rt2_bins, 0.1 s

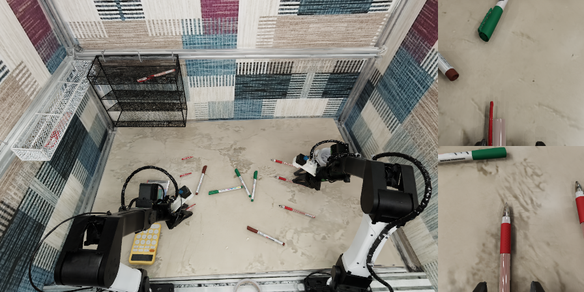R 389 -262 40, 30 68 -67, 92 -38 2, 32. L 272 177 27, 34 -66 -67, -87 -50 4, 35. Camera -113 56 880, 63 -1 -78, -3 -100 -1

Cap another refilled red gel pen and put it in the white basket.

0 128 128 126 128 128 129 169 128 128 126 128 128 128 158
